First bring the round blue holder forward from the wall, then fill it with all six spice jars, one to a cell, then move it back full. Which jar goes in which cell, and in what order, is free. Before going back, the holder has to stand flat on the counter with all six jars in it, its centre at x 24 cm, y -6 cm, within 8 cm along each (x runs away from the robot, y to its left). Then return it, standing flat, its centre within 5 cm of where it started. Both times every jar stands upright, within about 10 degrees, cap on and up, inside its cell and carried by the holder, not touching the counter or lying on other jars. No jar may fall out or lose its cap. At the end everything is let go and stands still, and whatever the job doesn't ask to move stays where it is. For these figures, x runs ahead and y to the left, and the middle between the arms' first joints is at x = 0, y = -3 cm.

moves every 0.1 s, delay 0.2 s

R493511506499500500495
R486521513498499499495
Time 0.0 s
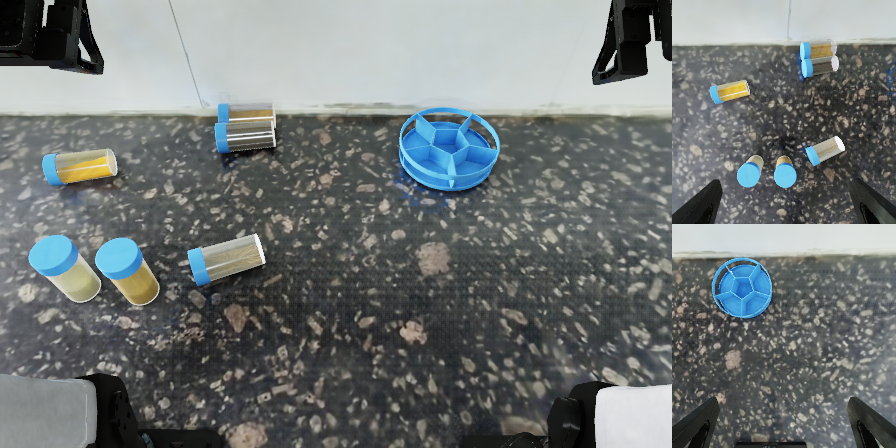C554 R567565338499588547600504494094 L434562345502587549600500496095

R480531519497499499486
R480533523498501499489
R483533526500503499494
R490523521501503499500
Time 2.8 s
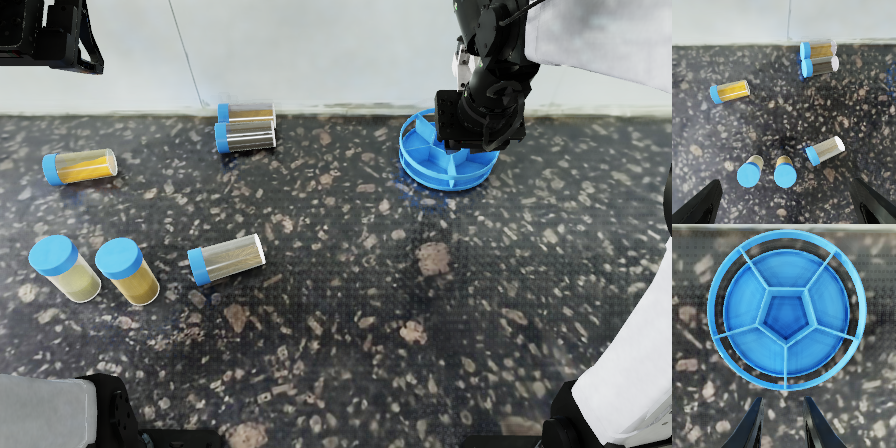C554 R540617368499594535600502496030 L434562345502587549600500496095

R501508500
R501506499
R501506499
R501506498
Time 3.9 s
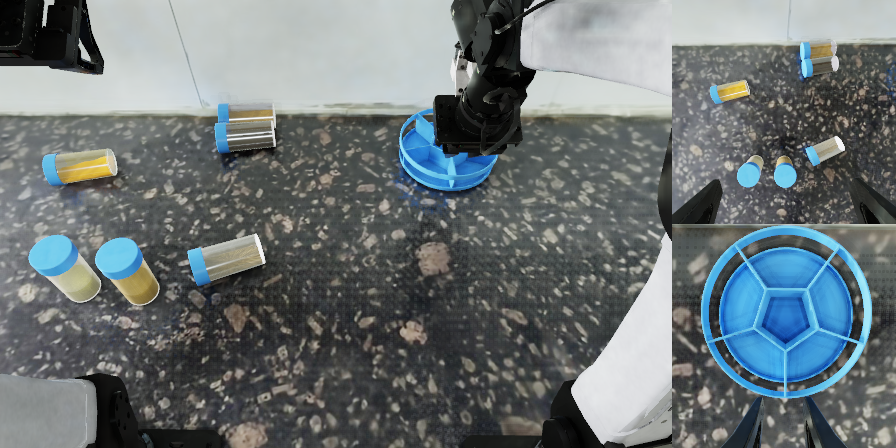C554 R540619368500594535600502495030 L434562345502587549600500496095

hold
hold
R499507503 L500505505501504501500
R499514507 L500510510502509502500
R499520509 L501517518503516504494
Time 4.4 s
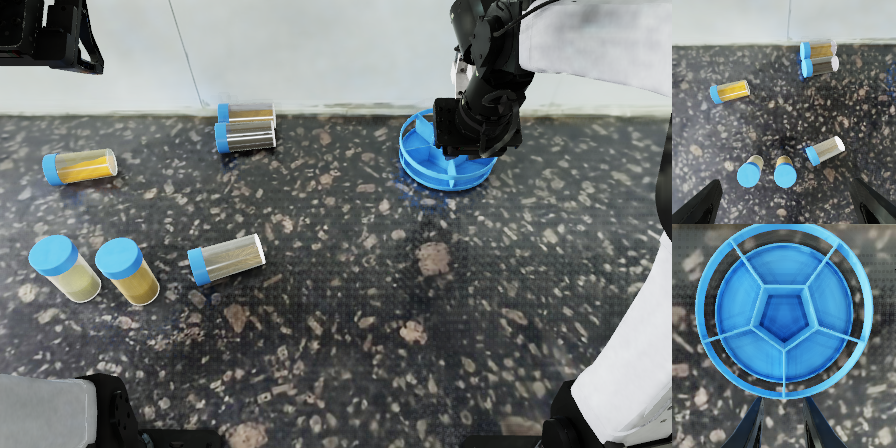C554 R540619368500594535600501495030 L434562345502587549600500495095

R500522510 L502521523504521505494
R500520511 L503522528506525506493
R501519513 L503523531507527506500
R501519514 L503523532509529506494
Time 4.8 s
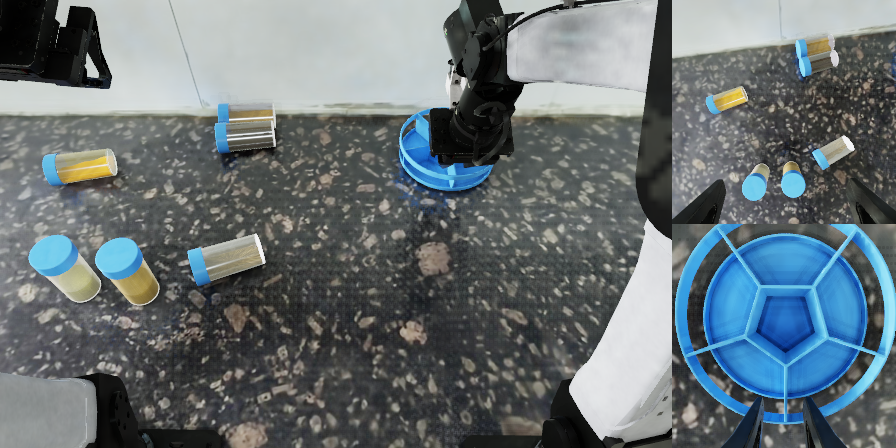C554 R540627370501594533600501495030 L434570349506587549598504480088

R501519513 L504522533510529506500
R501513509501500500470 L505522532511530505494
R501506505501500500470 L505521532511530505500
R498488497501500500488 L505521532511530504494
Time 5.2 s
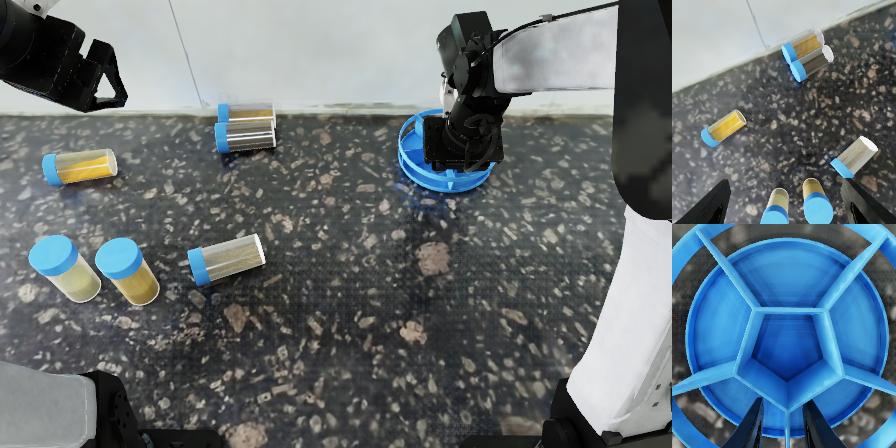C554 R540632373501594534600501495021 L435577356512586550591510459082

R495475490 L506521532511530503500
R488469480500502500500 L507520529511529502494
R480463472 L507519526511528502500
R479464475503503500498 L507514520510524501500
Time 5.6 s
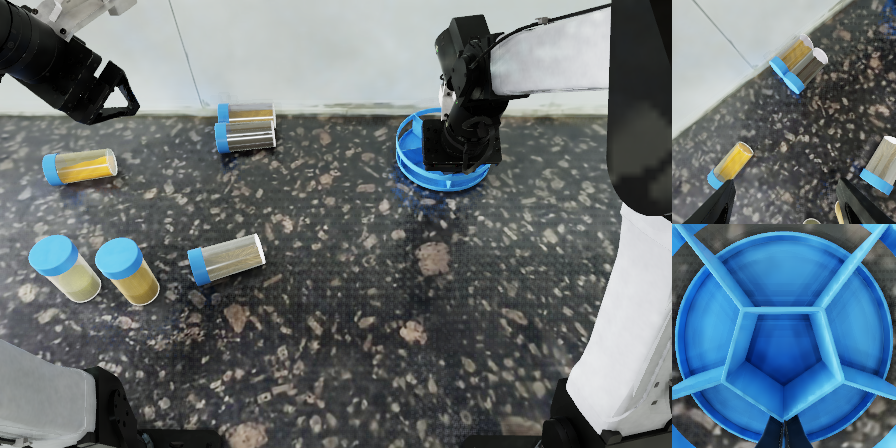C554 R539632372501595532600501494002 L436586366523583551575519436074

R478474471502504500498 L507513519509522500500
R479484468501506500498 L507514518508521499500
R479489465500506500498 L507515517508521499500
R476489465501507500498 L507516518508521499492
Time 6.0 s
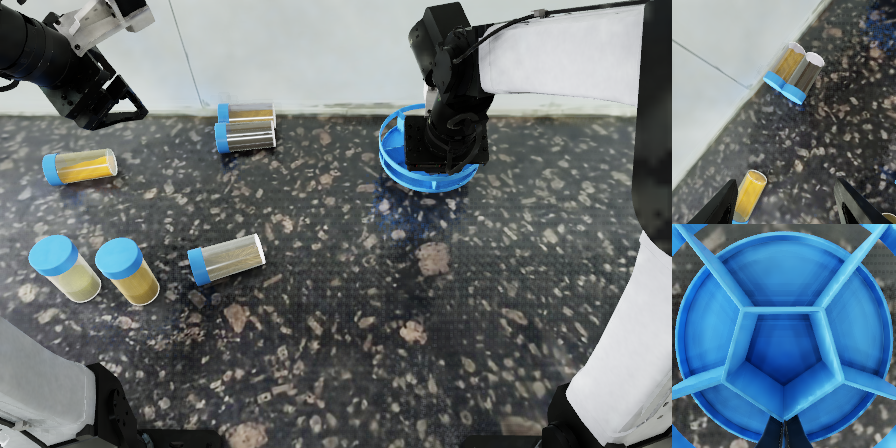C554 R531625365501594534600501494002 L436591371531580551561525425072

R476486468503508500498 L507513518509521498492
R477486469504508500498 L507512519509521498500
R478488468503508500498 L506511521509521498500
R479488468503509500498 L506509522510522498500
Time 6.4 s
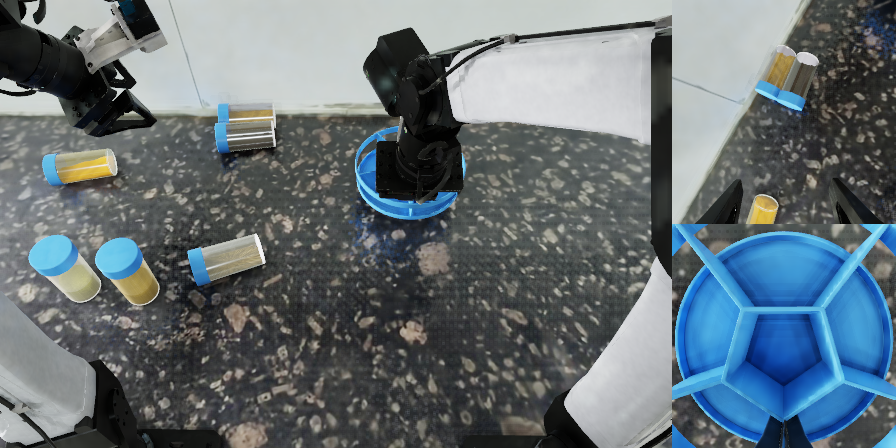C554 R521625353503595532600500492002 L437599375539579548547528416065

R479489469503509500498 L506509521510521497500
R479492468503509500498 L507510519509520496500
R480495468503509500498 L508510518508518496500
R487496475503509500498 L508506514507515496500
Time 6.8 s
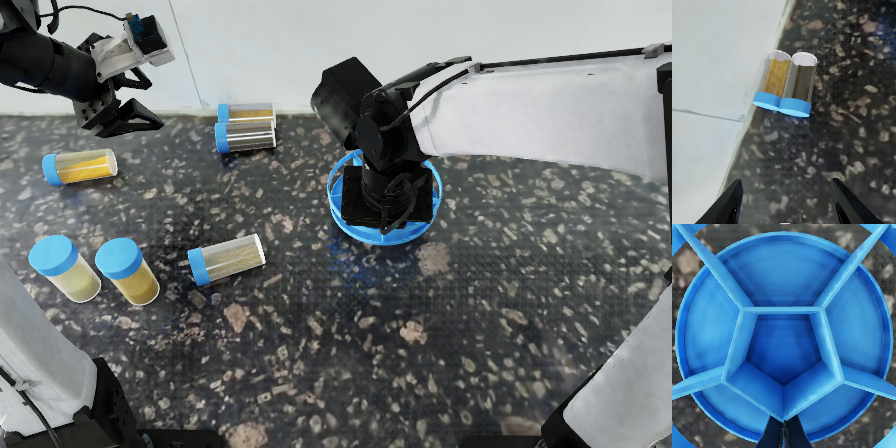C554 R511624343504595532599500488002 L438605381547576544530533411065

R493502483503508500498 L509506513506513496500
R498509490503508500498 L510507513505512496500
R501513495503506500498 L511511517504510495500
R500513499503504500498 L512514517503508495500
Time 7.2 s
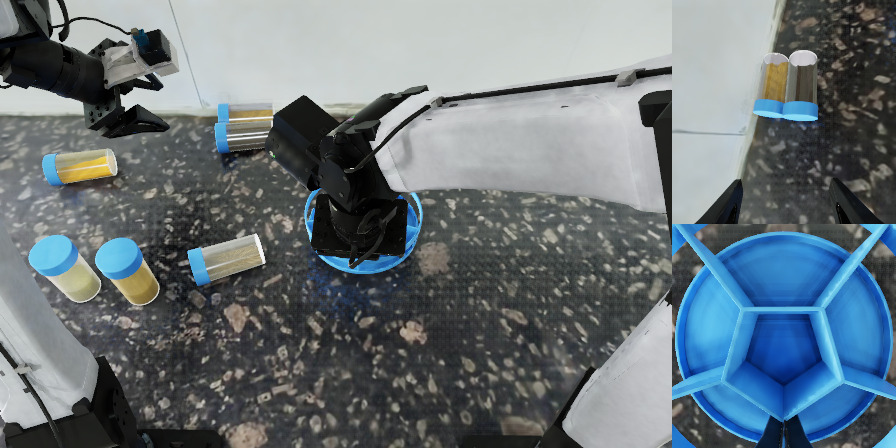C554 R505627334506595532598500483002 L438609386553574542518538409065

R500511503503502500498 L513513515502507495500
R500508505503502500498 L514508513502506495500
R500503505503501500498 L513503512502505495500
R501500504503501499498 L512502509502504495500
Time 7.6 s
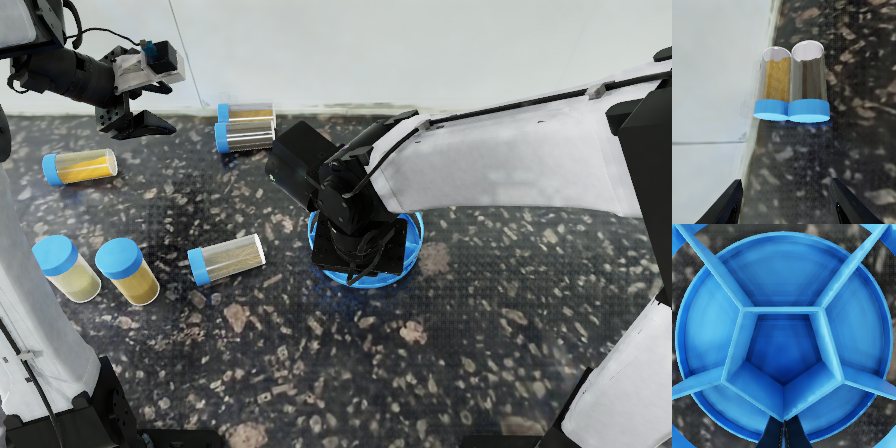C554 R505632332506595532598500480002 L439615390555574540514539409065

R502498504 L511503508501503495500
R502498503 L511504507501503495500
R503498502 L511504507500502495500
R503498502 L511504507500502495500
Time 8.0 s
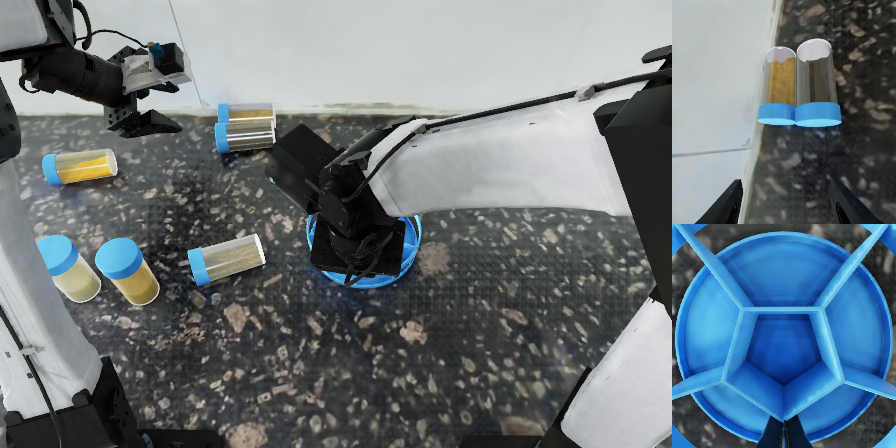C554 R504633333506594533598501480002 L440617393555573540512541409065

R503497502 L511502506500502495500
R503497502 L510500505500502495500
R503497502 L509499503499501495500
R503497502 L508498502499501495500
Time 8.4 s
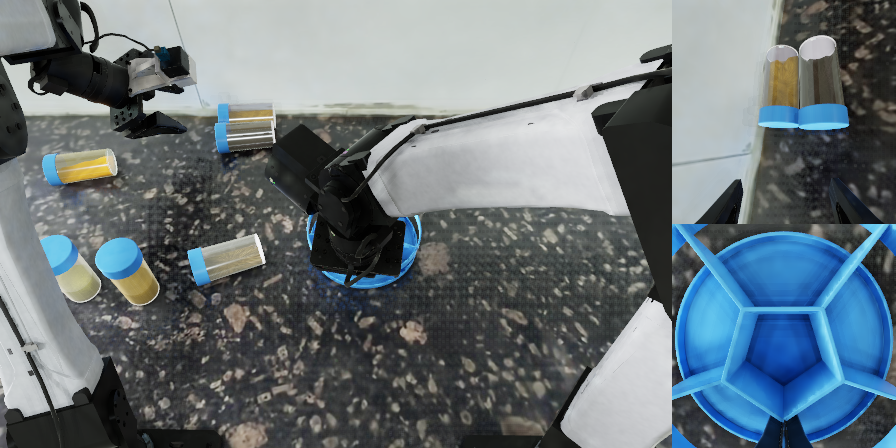C554 R504633333506594533598501480002 L441618395556573540511542410065

R503497502 L508499501499501495500
R502498501 L508499500498501495500
R502498501 L508499500498501495500
R501498500 L508499500498501495500
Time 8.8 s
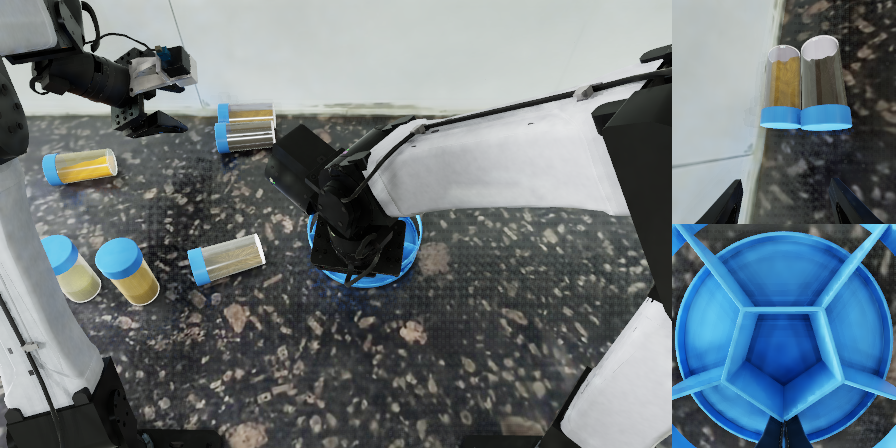C554 R505633333507594534598501479002 L441618395556572541511542410065

L508499500498501495500
L508499500498501495500
L508499500498501495500
L508499500498501495500
L508500499498501495500
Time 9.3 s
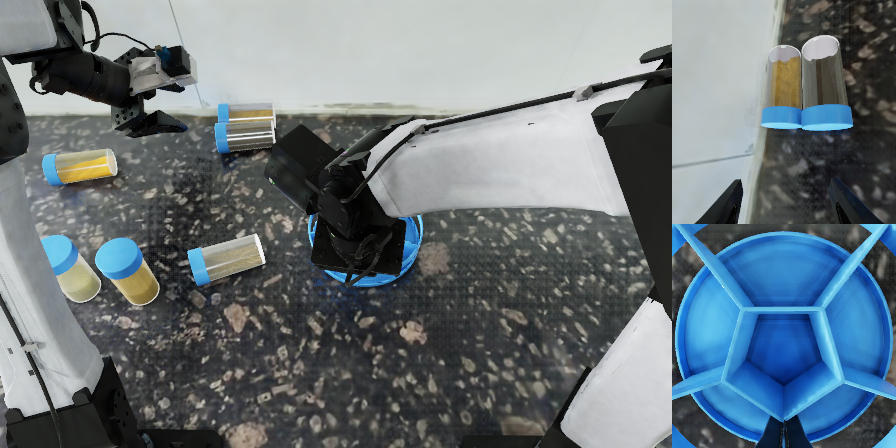C554 R505632334507594534598500479002 L441618395556572541511542410065

L506500498498501496500
L504500498499501497500
L502500498
L502500498
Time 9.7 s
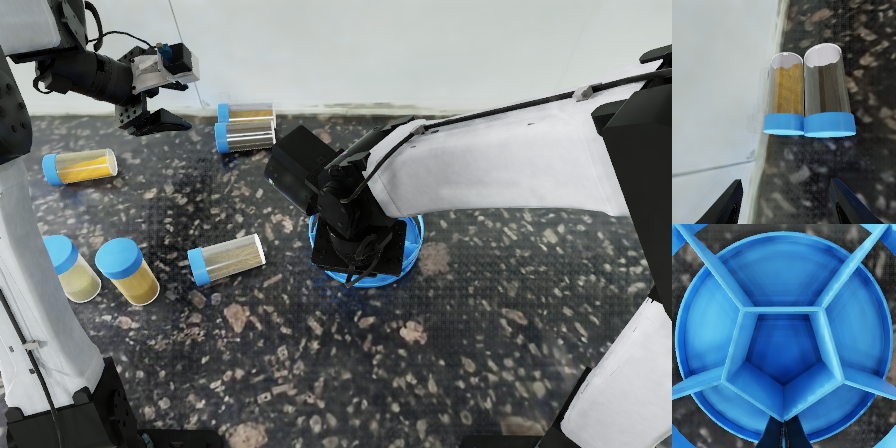C554 R505632333508594534598499479002 L443618396558571540512542410065

R499498501 L501500498
R499498501 L501500498
R499498501 L501501498
R499498501
R499498501
R499498501 L501501498
R499498501 L501501498
R499498501
R499498501 L500501498
R499499501501500501522 L503509502
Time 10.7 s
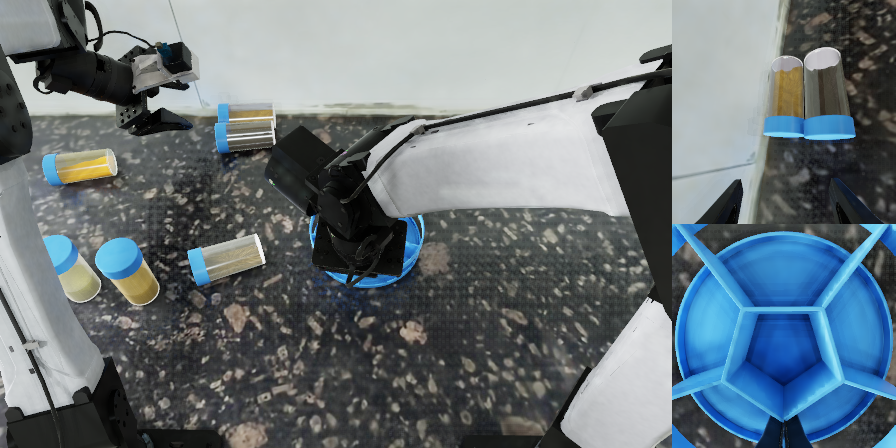C554 R505633333508594534598499479002 L443618396559570540512542410065

R499499501500500501522 L506517507
R498486499500500501516 L509524510
R498473496 L510527513
R499460494500499501500 L509524514
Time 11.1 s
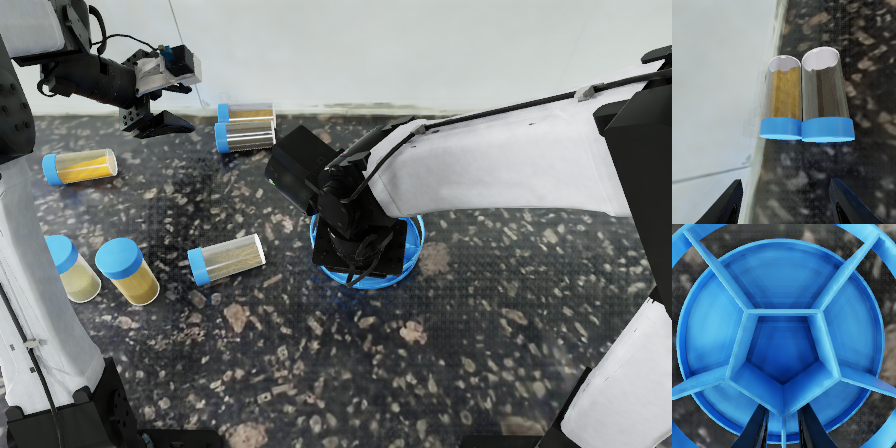C554 R505632333508594534598499479023 L445621396560570538512540409065

R501454492500498500500 L506522514
R505466490 L504516512
R512475490499496497500 L501509509502498502500
R518480491499494496500 L498504506502498502500
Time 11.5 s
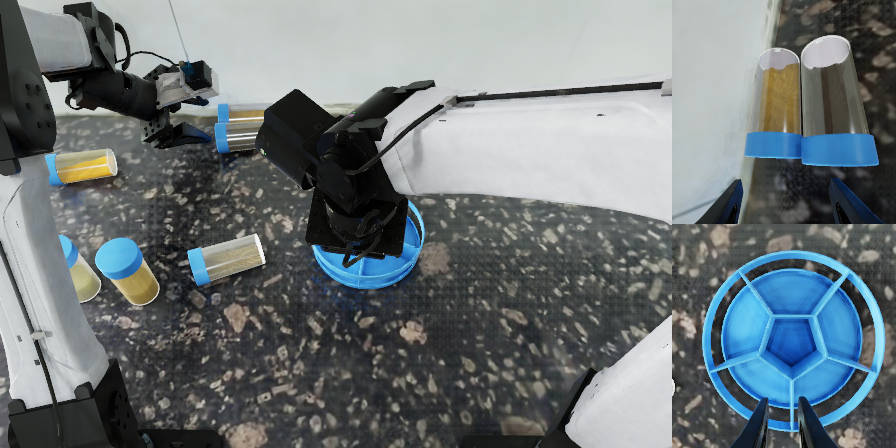C554 R503619334504593538598503480023 L448628399561570537512539409065

R523481494501491496500 L497501505501498502500
R527482498502489496500 L497502503
R535485502503486496511 L497502502
R541489503503484495511 L497502502
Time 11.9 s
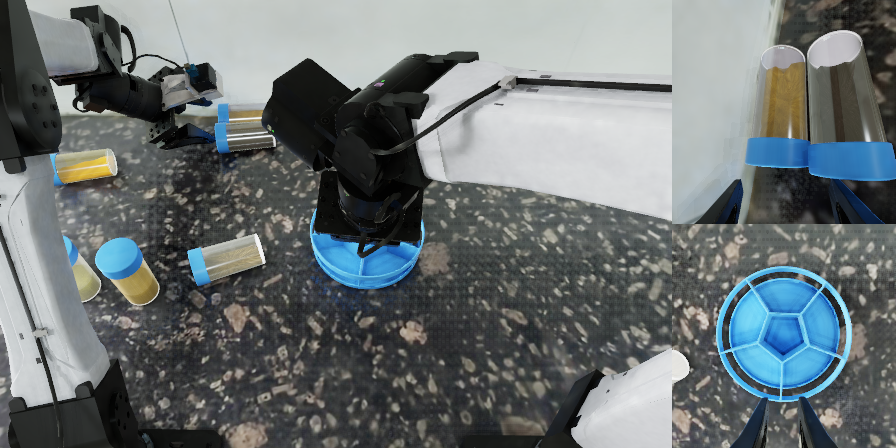C554 R506610332502591540599504485023 L449629400561569538512539409065

R538492502503483495506 L497502502
R534491503504480497510 L497502502
R532493504503478498510 L497502502
R526495504503480499506 L497502502
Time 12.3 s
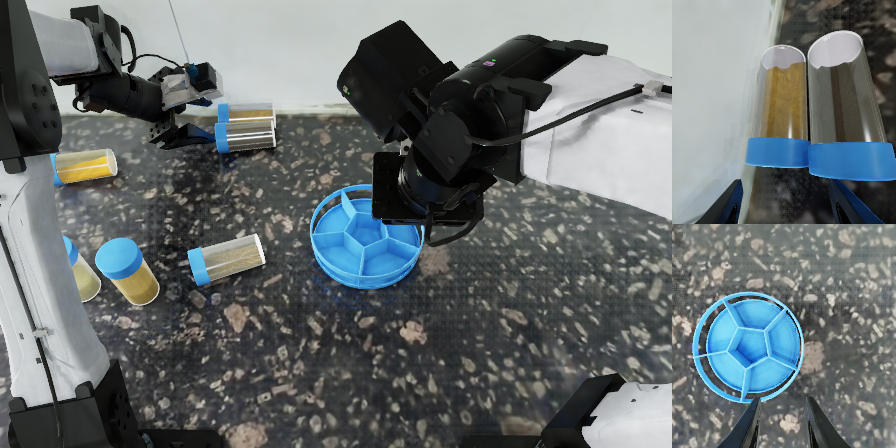C554 R520603333501588547600502494036 L449629400561569538513539409065

R518496504502480500511 L497502502
R512498504502480501511 L497502501
R516497506503479502516 L498502500
R523495508504478503510
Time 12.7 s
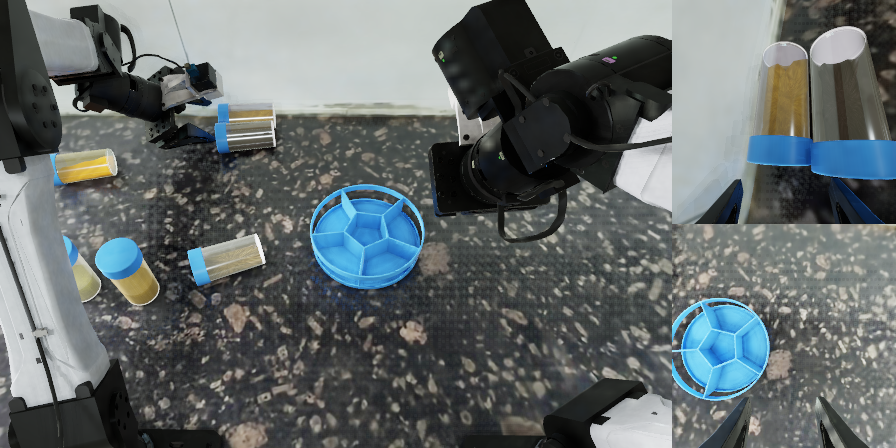C554 R533599335496586551600499508053 L448629401560570539513540409065

R526491509506476504516
R525490509507474504511
R520490509507472504506
R517488510508471505510
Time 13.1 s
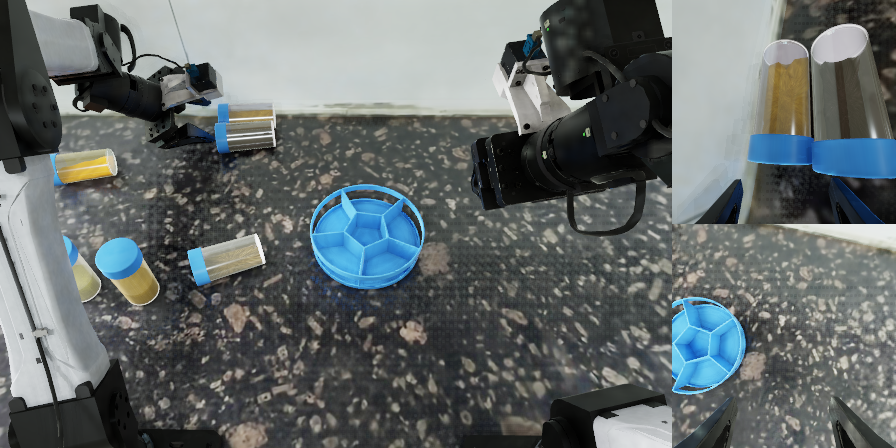C554 R545596336492584554599499515071 L448629401560570539513540409065

R514486511508471506510
R510486511508473507506
R505488509508475507500
R497491506507479506500
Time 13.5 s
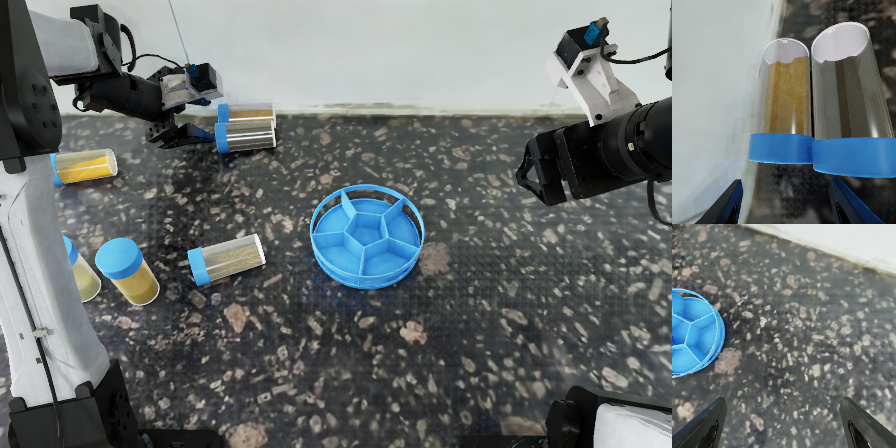C554 R558594338483581556596499530084 L448630401559570539513540409065

R495492505506482506510
R496492506506485506510
R499493506505487507506
R500494506505489507500
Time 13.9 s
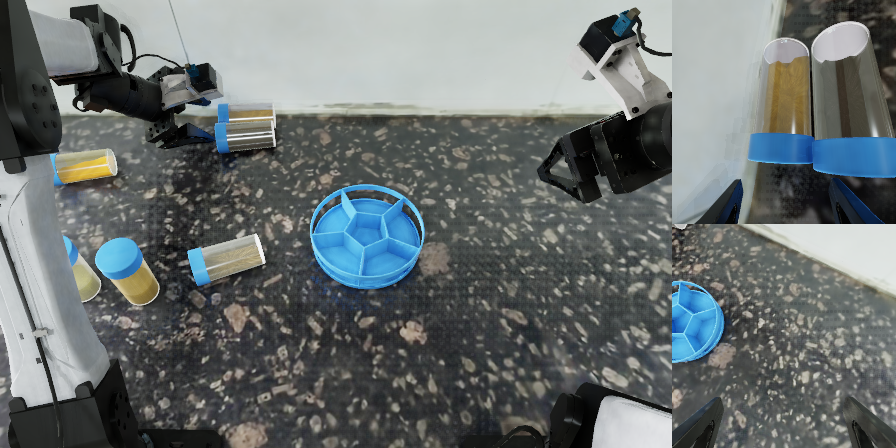C554 R562592339474579556590499544093 L448630401559570539513540409065

R498494505504490507500
R497493505504490507500
R498493505504491507500
R497494505504492507500
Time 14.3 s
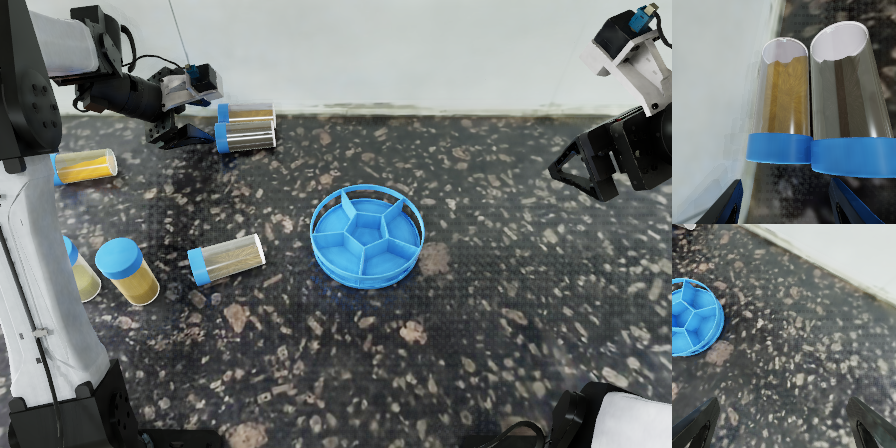C554 R565591340470578555588500547094 L448630401559570539513540409065

R494496504504493506500
R492496504504494506500
R492496504503494506500
R492497504503495506500
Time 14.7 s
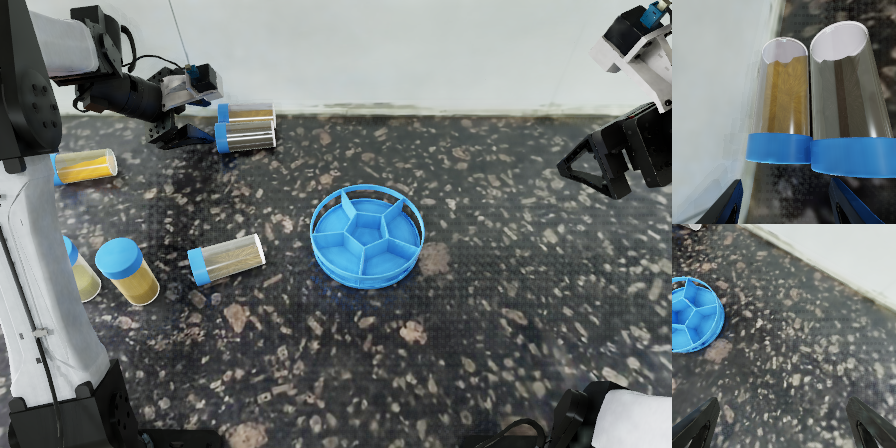C554 R566590340468577555586500551094 L448630401559570539513540409065

R493497504503496506500
R493497504503496507500
R493497504503496507500
R493497504503496506500
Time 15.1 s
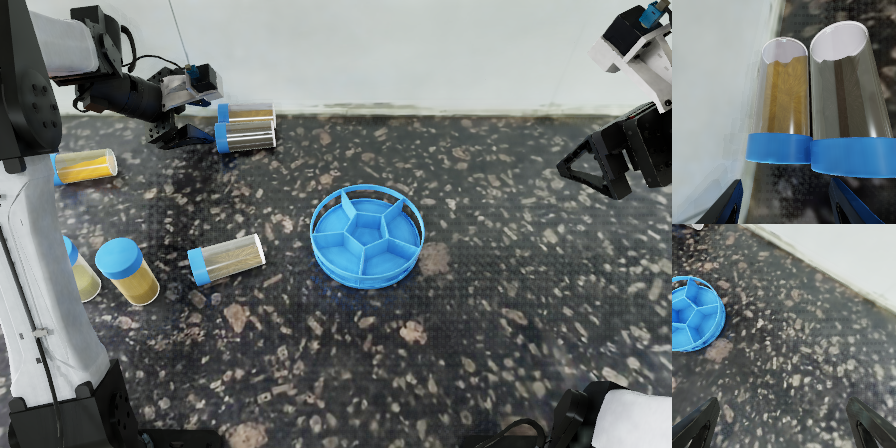C554 R566590340468577555586499551094 L448630401559570539513540409065

R493497504503496506500
R493497504502496506500
R493497504502496506500
R493497504502496506500
R493498505503496506500
